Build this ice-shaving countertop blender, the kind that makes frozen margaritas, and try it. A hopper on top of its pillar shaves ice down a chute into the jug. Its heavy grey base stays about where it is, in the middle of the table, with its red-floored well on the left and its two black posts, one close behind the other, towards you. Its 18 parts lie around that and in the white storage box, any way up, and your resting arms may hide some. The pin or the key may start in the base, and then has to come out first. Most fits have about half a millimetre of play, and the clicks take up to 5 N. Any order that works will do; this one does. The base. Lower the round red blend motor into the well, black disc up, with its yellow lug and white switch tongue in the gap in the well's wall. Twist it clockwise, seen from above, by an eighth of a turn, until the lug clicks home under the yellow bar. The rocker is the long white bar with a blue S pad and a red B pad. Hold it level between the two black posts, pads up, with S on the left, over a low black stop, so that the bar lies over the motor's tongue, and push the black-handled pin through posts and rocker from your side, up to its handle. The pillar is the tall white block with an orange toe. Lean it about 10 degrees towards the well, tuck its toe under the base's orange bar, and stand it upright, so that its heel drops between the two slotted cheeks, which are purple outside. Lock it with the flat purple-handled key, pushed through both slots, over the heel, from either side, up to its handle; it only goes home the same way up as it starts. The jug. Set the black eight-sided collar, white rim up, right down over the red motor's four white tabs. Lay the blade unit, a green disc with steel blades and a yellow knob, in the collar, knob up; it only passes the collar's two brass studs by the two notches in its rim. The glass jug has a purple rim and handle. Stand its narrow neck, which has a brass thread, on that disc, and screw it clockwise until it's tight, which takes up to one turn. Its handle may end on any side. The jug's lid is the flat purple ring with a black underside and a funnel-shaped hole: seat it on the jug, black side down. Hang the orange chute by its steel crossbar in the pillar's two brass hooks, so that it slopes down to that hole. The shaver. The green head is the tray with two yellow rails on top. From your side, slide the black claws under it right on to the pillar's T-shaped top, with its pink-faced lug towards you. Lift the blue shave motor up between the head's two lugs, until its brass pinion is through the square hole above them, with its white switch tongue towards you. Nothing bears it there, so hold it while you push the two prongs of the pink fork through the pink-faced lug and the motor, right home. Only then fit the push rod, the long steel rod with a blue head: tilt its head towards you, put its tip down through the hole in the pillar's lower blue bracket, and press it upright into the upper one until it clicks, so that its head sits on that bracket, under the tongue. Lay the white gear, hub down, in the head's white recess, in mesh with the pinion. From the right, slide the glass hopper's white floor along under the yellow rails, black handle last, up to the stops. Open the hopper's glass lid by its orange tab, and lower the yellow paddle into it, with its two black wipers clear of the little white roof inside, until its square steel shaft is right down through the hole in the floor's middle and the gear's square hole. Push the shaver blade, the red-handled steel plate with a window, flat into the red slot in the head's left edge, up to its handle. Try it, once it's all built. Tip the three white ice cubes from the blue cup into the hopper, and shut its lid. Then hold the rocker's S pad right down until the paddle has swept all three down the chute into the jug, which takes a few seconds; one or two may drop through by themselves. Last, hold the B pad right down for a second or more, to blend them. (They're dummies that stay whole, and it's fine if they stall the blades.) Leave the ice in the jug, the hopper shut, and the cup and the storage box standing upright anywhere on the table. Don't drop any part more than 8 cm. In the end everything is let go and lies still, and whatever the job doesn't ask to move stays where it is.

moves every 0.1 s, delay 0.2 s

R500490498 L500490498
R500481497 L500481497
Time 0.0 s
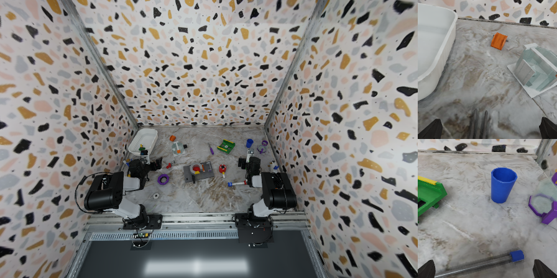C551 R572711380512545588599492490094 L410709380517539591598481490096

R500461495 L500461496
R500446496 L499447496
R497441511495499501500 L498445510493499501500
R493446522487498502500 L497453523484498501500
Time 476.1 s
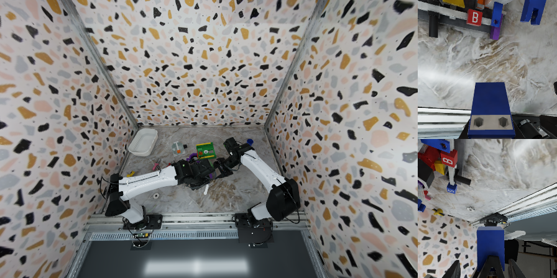C551 R509680334434573482546520413047 L497685326528593524586465537032

R498493492499499503500 L501492501
R499493492499498503500 L501492501
R499492492499498503500 L501492502
R499492492499498503500 L501492501
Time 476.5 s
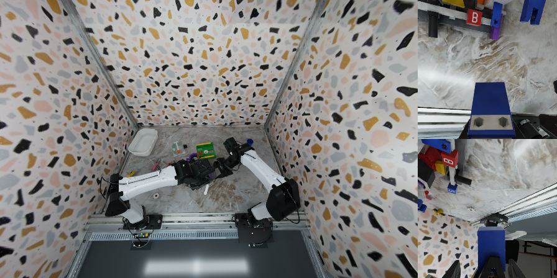C551 R509680334434573482546520413047 L497685326528593524586465537032

R499492492499498503500 L501492501
R499492492499498503500 L501492501
R498492492499498503500 L501492501
R498492492499498503500 L501492501
R499492493499498503500 L501493501
R499492493500498503500 L501493501
R499493493 L501495501
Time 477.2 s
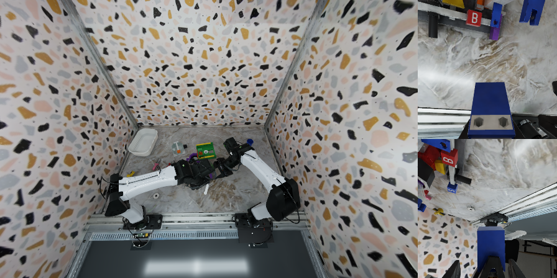C551 R509680334434573482545520413047 L497685326528593524586464537032

R499493494 L501496501
R499493494 L501497501
R499493494 L501497501
R499493494 L501497501
R499493494 L501497501
R499494494 L501497501
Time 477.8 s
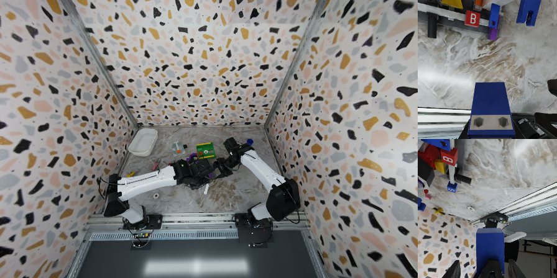C551 R509680334433572482546520413047 L497684327529592525585463537032

R500496495 L501497501
R500498497 L500498501
L500499500
hold
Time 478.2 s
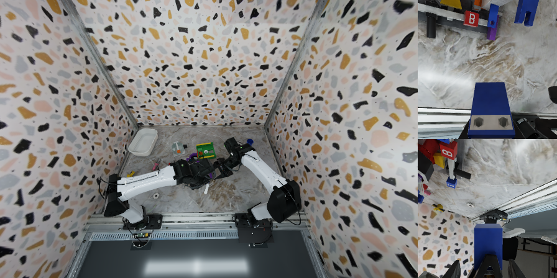C551 R508679333432571482546522414047 L497684327530592525585463537032

hold
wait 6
R494503497
R488507494
R489507495
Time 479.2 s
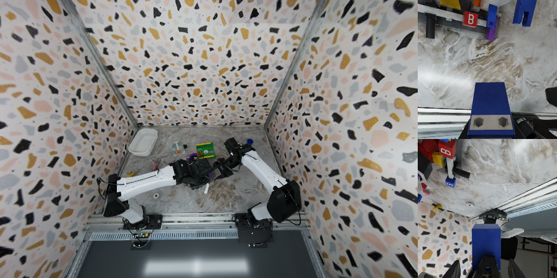C551 R508679332432571481547521414047 L497683327530592525585462537032

R490508500
R491508504501503500500
R491509503
R492509503
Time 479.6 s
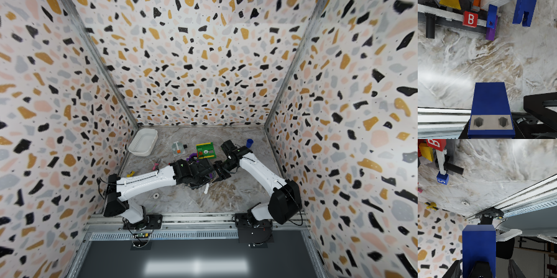C551 R505681329432570478549520415047 L497683327530592525585462537032

R493508505502503500500
R494508505502503499500
R495507505502502499500
R495508504 L502499500
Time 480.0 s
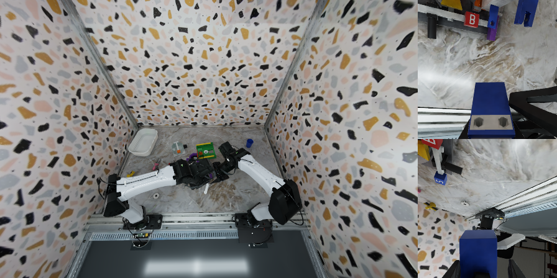C551 R503683328432570478548521415047 L497683327529592525585463537032

R494510504 L504499501
R495509504 L504498501
R497508505 L506497501
R498507505501502498500 L508496502500500497490
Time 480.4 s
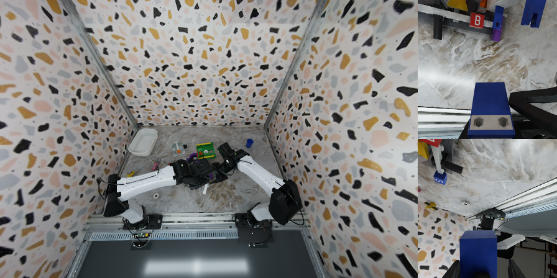C551 R501683328431570479548521415047 L495684326527593524586465537032

R499507505501502498500 L508496502500500496490
R499506505501502498500 L508496502500500496490
R499506505501502498500 L508496502500500496490
R499507505501502498500 L508496502500500496490
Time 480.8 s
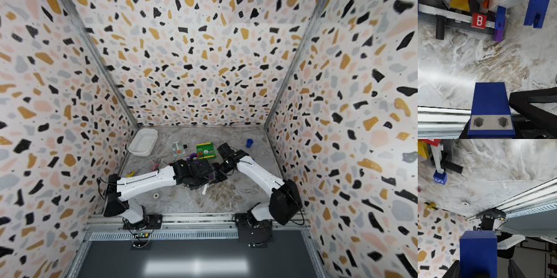C551 R501684328431570479548521415047 L495684326526593524586466537032

R499506505501502498500 L509496502500500496490
R499507505 L508496502500500496490
R500506504 L508496501500500496490
R500506504 L508496501500500496490
R500507504 L508496501500500496490
R500506504 L508496501500501497490
R500506504 L508496501500501496490
R500506504 L508496501501501497490
R500507504 L508496501501501497490
R500506504 L508496501501501497490
R500506504 L508496501501501497490
R500505504 L501499498
R500505504 L496502497
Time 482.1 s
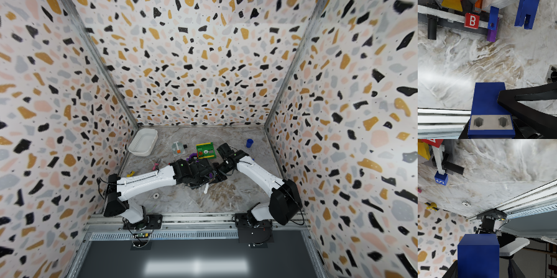C551 R501684328431570479548522415047 L497683327530592526584462537032

R500505504 L496502498
R500505504 L496502498
R500505504 L496502497
R500505504 L496502497
R500505503 L497502497
R501504502 L497502498
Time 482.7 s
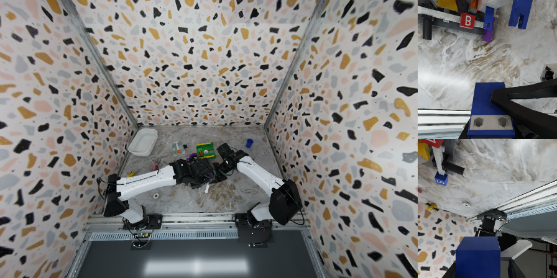C551 R501684329431570480547522415047 L498683328531591526584461537032

R501503502 L497502498
R501503501 L497502498
R500503501 L497502498
R500503501 L497502498
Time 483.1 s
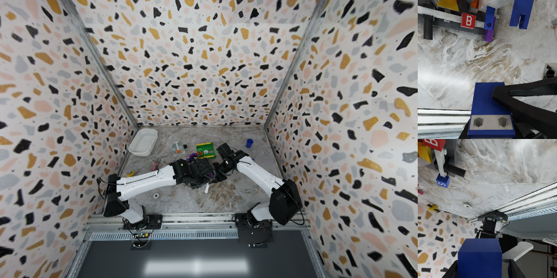C551 R501685329432571481547522414047 L498683327531592526584461537032

R500502501 L497502498
R500502501 L497502498
R500502501 L497502498
R500502501 L497502498
R500502501 L498502498
R500502500 L498502499
L498502499
L499502500
L499502499
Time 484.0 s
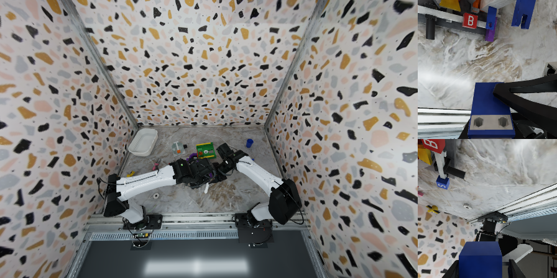C551 R501685329432571481547521414047 L497683327530592526585462537032

L499502499
L499502499
L499502500
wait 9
R501499500500500500460
R501499500500500500460
R501499499500500500465
R501500499500500500464
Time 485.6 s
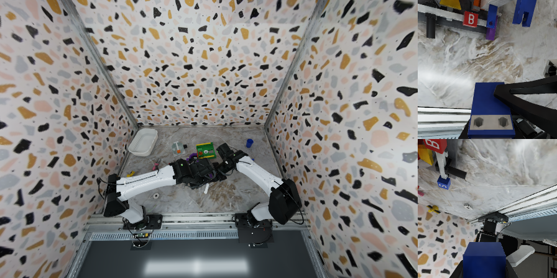C551 R501685330432571481547522414036 L497683327530592525585462537032

R501500499500500500464
hold
hold
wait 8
L500500501500499500514
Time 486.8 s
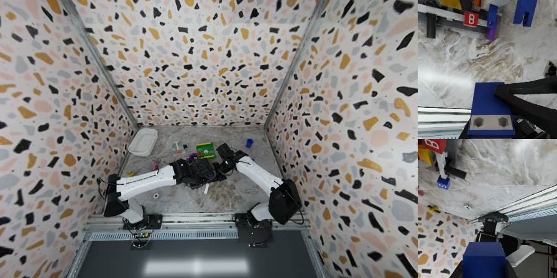C551 R501685330432571481547522414036 L497683327530592525585463537032

L500500500500499500511
L500500500500499500510
R499496501
R497495502 L499502499
R497495502 L500502499
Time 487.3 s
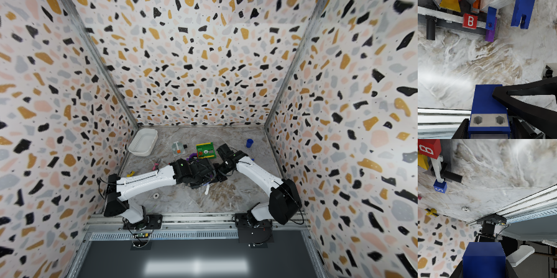C551 R501686329433572480547520414036 L497683327530592526585462537042

R497495502 L500502498
R497495502 L500502498
R497495502 L500502498
R497495502 L500502499
R497495502 L500502498
R498496502 L500502498
R498496502 L500502498
R497496501 L500502499
R497496501 L499502499
R498496501 L500502498
R498496501 L500502498
R498496502 L500502498
R498496502 L500502498
R498496502 L500502498
R497496501 L500502498
R497496501 L500502499
R498496501 L500502499
R498496502 L499502499
R498496502 L500502498
R497496501 L500502498
R497496501 L500502498
R498496501 L500502499
R498496502 L500502499
R498496502 L500502498
R497496501 L500502498
R497496501 L497494496
R498496501 L495487494
R498496502 L492479492
R498496502 L489476490
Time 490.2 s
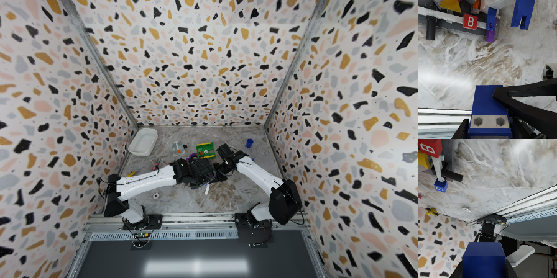C551 R501686329433572481547521414036 L497682327530592526585462537042

R498496501 L486473488
R498497501 L485469486
R498497501 L481463485
R498497502 L477459484
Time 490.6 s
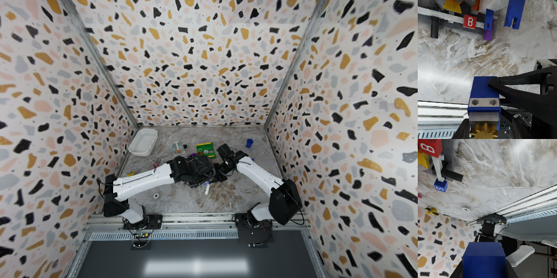C551 R501686329433572481547521414036 L496676326530592526584462538042

R499489498497498504490 L465470492501503500500
R500482494495496506490 L454483501502505501500
R500479491494494507490 L453495504502506502500
R502474493496493509490 L454503508503507501500
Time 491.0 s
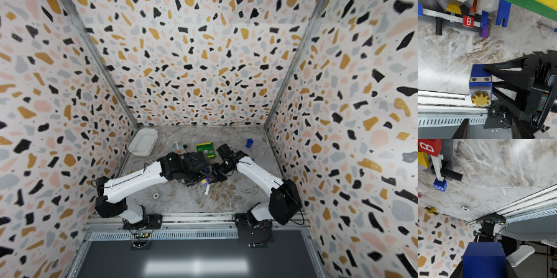C551 R502685328433571480548521415036 L492665324532591527584459537042

R504472493498492511490 L459511506504510500500
R505469494500491512490 L459514506505512499500
R505471497504491511490 L462512506507513497500
R505473499508491510490 L465512506509513497500
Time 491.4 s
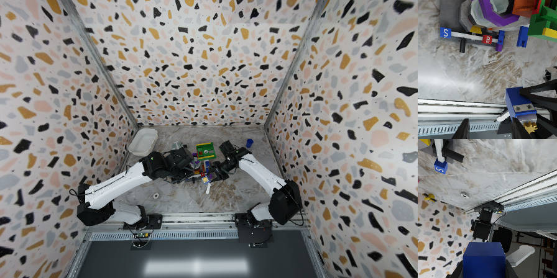C551 R503678328429566476551524417036 L476666328531590529585460533042

R505477501510492509490 L467514505510514497500
R506479503512492508490 L469517505511514497500
R507479504514492508490 L471520507512514498500
R507479505515492508490 L474522507512514498500
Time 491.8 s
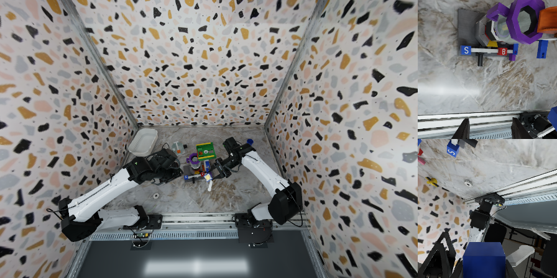C551 R505671329425562476554536424036 L462672331533588534587457525042

R507480505515492507490 L478523512513514499495
R507481505516492507490 L481523516514514499495
R507482506516492507490 L483522519515515499500
R508483507516492506490 L484520523516514500500
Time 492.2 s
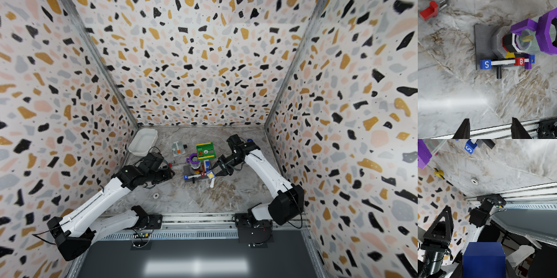C551 R508667331424562481557550434036 L450681335534585540589457516040

R508484508516492506490 L484518526517514501500
R508484509516491506490 L485516527517514501500
R509487512516491506490 L482515527518514502500
R510488514516491506490 L481514526518513502500
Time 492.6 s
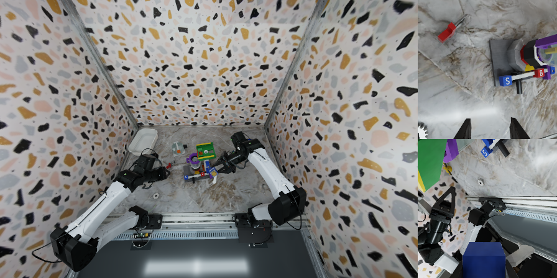C551 R511663334422562486559562448036 L440690342534582546591459507039

R510491516514491506490 L480514525519513503500
R511492519514491507490 L478514522519513504500
R512491521514491508490 L476514520519513506500
R513491522515491508490 L475513519520513507500
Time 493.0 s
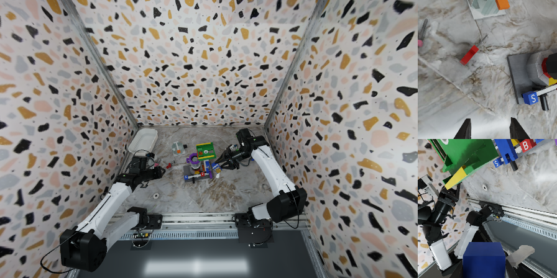C551 R515660339421561492559572463036 L430698349532578554593463499039

R516492527514492510490 L474512515520512508500
R518493531513494511490 L473511512521512510500
R520494533512495512490 L474509509521512510500
R518500532503499511490 L473508506521511513500
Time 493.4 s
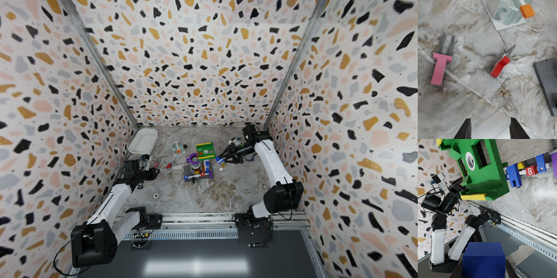C551 R521659348418558497557579479036 L418705353528573562595470492039

R515505532495502511490 L472509503521511514500
R510507526491503510490 L478505502519511513500
R506511520485505508490 L486507508518510512500
R502512516480506507490 L492509516517510512500
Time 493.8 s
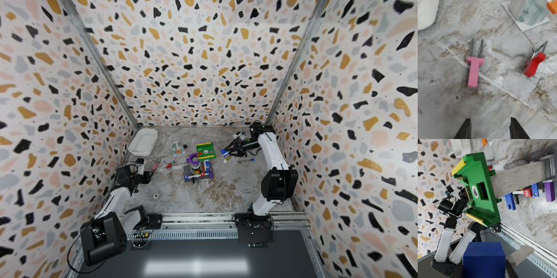C551 R528661359415552500551584482036 L406711353521567571598483487038

R500514514476508505490 L500511522514509509500
R499517514472509505490 L503507527512507506500
R499519511470510504490 L503495524512505505500
R498519510469510503490 L503489516511504504500
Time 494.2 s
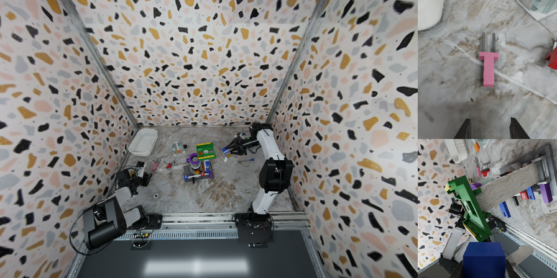C551 R530666364414550496548581467036 L403719355520565574598491481038

R498519509468511502490 L501487510510502503500
R497519508468511501490 L503491505507502501500
R496520507468511501490 L504494502505502500500
R496521507467510500490 L505496500503502500500
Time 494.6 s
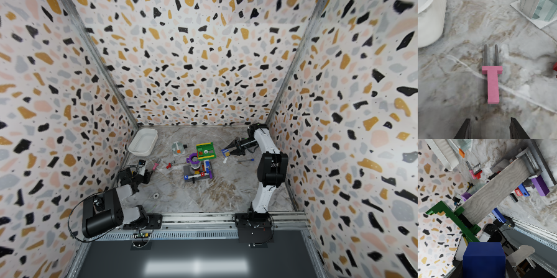C551 R530673368413549491545570445036 L402718360519561577598497479038

R496523506467510500490 L506497499503502499500
R496523505467510499490 L506497499503502499500
R495523502467509499490 L506497499503502499500
R494523501467509498490 L506497499503503499500
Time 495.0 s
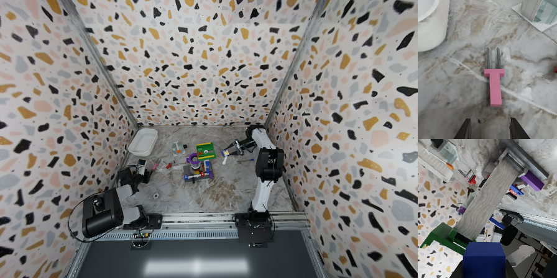C551 R530680370413548487540552425036 L402718361518560578598498479038

R494524500467509498490 L506497499503503499500
R494524499466509497490 L506497499502503499500
R494523499466509497490 L506498499502503499500
R493522499466509496490 L506497499502502499500
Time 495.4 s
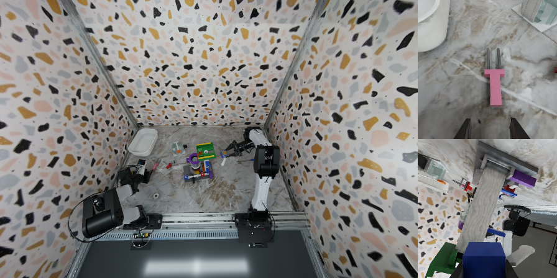C551 R529687372413546482535530411036 L402718361518560578598497479038

R490508499470510498490 L506497499503502499500
R488495499475510500490 L506497499503503499500
R488486500480509502490 L507497499503503499500
R490485501484508503490 L507497499502503499500
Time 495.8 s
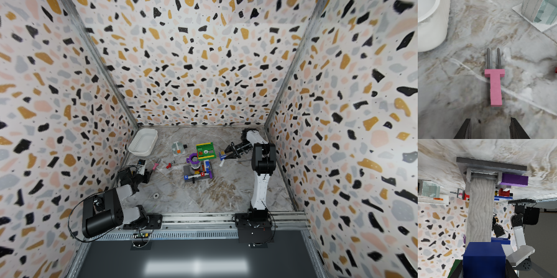C551 R527693372414545477529506404036 L402718361518560578598498479038

R489487499488506503490 L507497499502503499500
R488490497490505503490 L507497499503503499500
R486491495492503503490 L507497499503503499500
R486491494493503503490 L507497499502503499500
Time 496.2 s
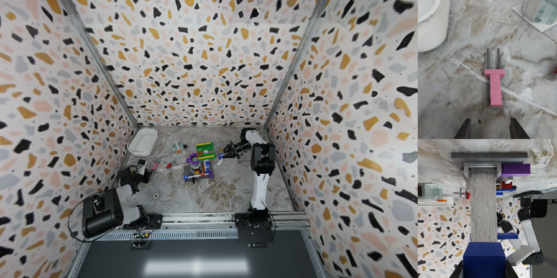C551 R525691373413543478523497403036 L402718361518560578598498479038

R487491493493503503490 L506497499503503499500
R488491493493503503490 L506497499503503499500
R491492495493503503490 L507497499503503499500
R493493495494503503490 L507497499503503499500
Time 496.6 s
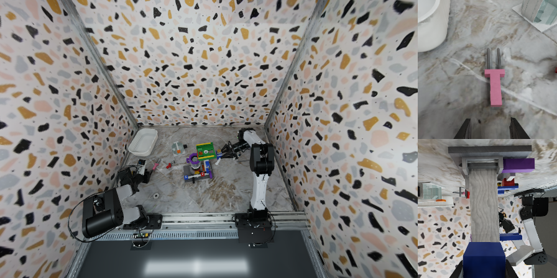C551 R522691373412543477523496403036 L402718361518560578598498479038

R495493495494502503490 L507497499503503499500
R496493494494502503490 L506497499503503499500
R496492495494502503490 L507497499502503499500
R496492495494502503490 L506497499502503499500
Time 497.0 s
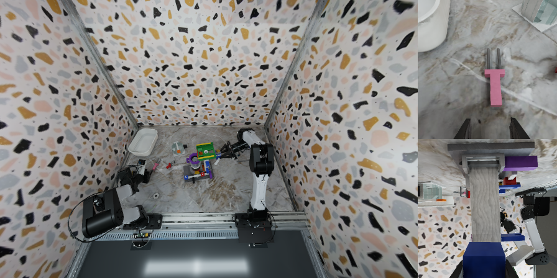C551 R521691373412542478522495403036 L402718361518560578598498479038

R496492495494502503490 L506497499502503499500
R496492494494502502490 L506497499502502499500
R496492494494502502490 L506497499502502499500
R497493494495501502490 L506497499502503499500
R498494495495501502490 L505497499502502499500
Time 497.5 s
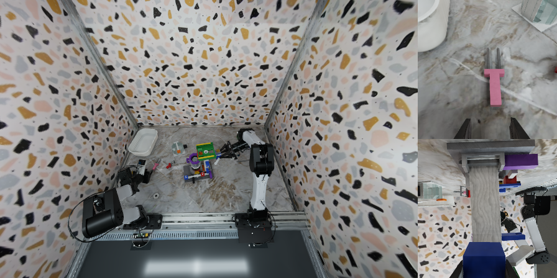C551 R520690373412542478522495403036 L402718361518560578598498479038

R498495495495501502490 L505497499502502499500
R498495495495501502490 L505497499502502499500
R498495495495501502490 L505497499502502499500
R498495495495501502490 L505497499502502499500
R498496495495501502490 L505497499502502499500
R499496495496501501490 L504497500502502499500
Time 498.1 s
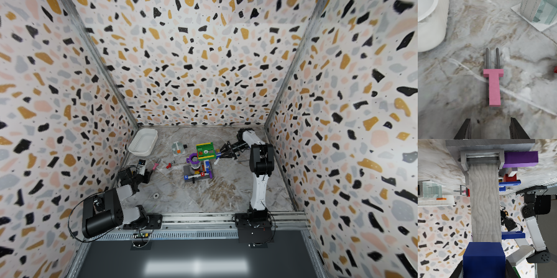C551 R520690373412541478521494402036 L402718361519560578598498479038

R499498496497500501490 L503497501
R499498496 L502498501
R499498497
R499498497
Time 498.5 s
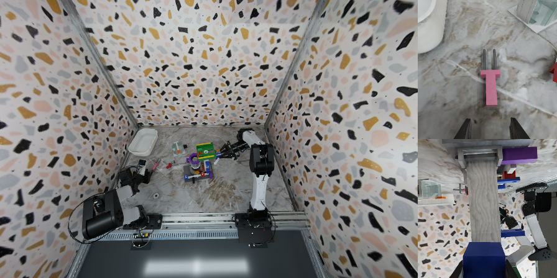C551 R520689372411540478521493402036 L403717360520559579597497477038

R499498498
R499499498
R499499498
R500499498
R499499498
R499499498 L501507503501499501500
R499499498 L502514507501498501500
R500499498 L502519510500497501500
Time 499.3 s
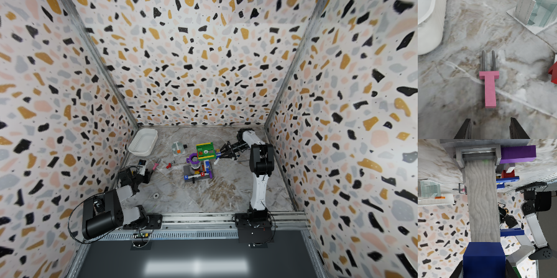C551 R520689372411540478521492403036 L404717361521558579597497477038

R500499498 L498516513501496502500
R499499498 L494507515503495503500
R499499498 L493504515503495503500
R499499498 L493503513502496503500
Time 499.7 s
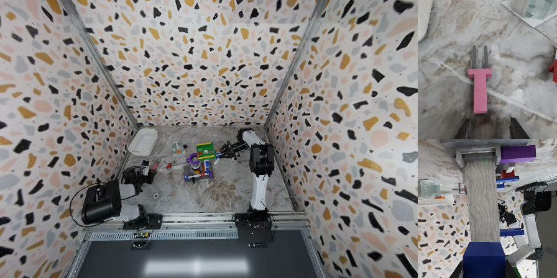C551 R520689372411540478521492403036 L407723362522558578597496475038

R499499498 L493505512501496503500
R500499498 L493503510501496503500
R500499498 L493503511501497502500
L493502513501497502500
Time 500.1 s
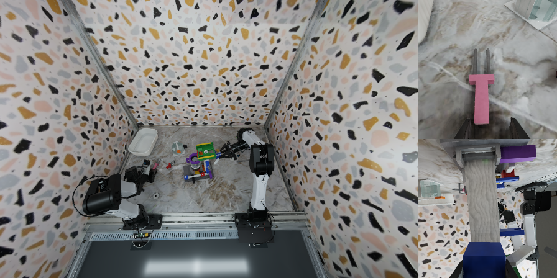C551 R520689372411540478521492403036 L407725365521558579597497477038

L494503512500497502500
L494502509500497502500
L493501507500497502500
L493502505500497502500
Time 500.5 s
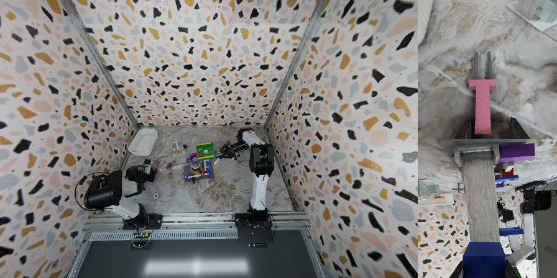C551 R520689372411539477521491403036 L407725367521557580597497477038

L493503504500497502500
L493503504499497502500
L494503503499497502500
L494503503499497502500
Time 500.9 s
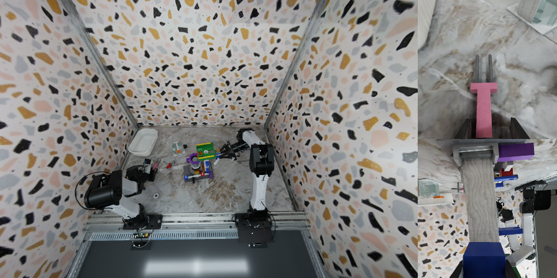C551 R520689371411539477521491403036 L407725367520556580597498477038

L494503503499498502500
L494503503499498501500
L494503503
L494503503
L494503503
L494503503
L494503503
L494503503
L494503503
L495503503
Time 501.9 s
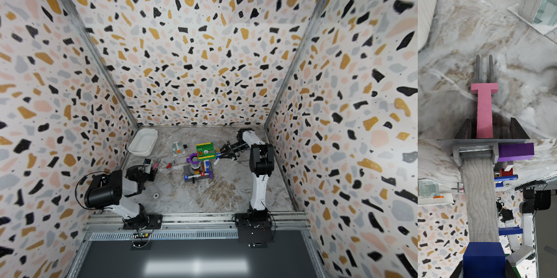C551 R520689371411539477521491403036 L407725368520556580597498477038

L496502502
L496501500
L497500500
L497500500
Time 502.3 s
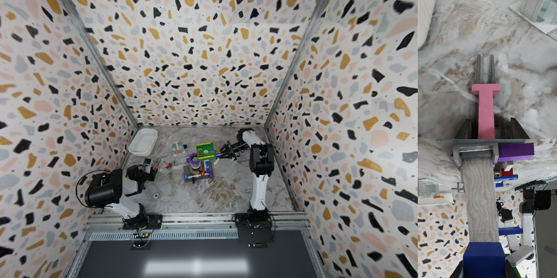C551 R520689371411539477521491403036 L407726368520557580597498477038

L497500500
L497500500
L497500500
L497500500
L498500500500499501462
L498500500500499501462
L498500500500499501485
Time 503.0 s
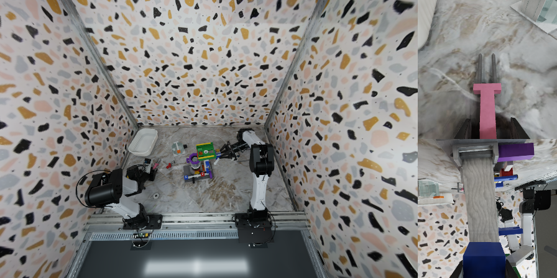C551 R520689371411539477521491403036 L406726368519557580598498478027

L499500500500499500488
L499500500500500500488
L500500500500500500488
hold
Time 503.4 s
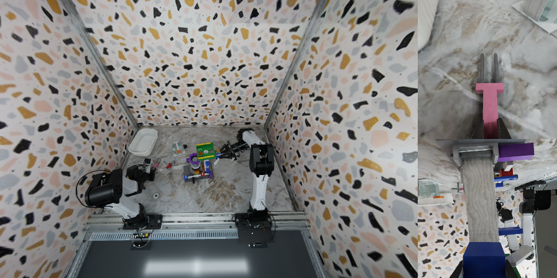C551 R520689371411539477521491403036 L406726368518557580598499479013

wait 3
L500490500
L500480500
L500468501
L500462501
L505472510496499499490
L510483519493498497490
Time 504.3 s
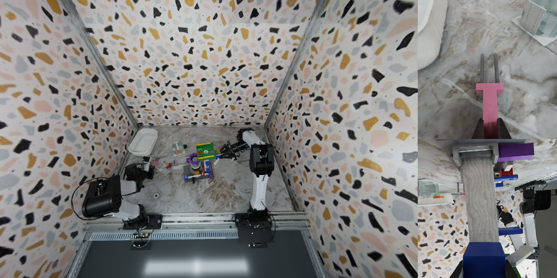C551 R520689371411539477521491403036 L405717370517554582598501479014

L512495520491497496490
L513495523490493494490
L513493525490490492490
L513489529490488491490
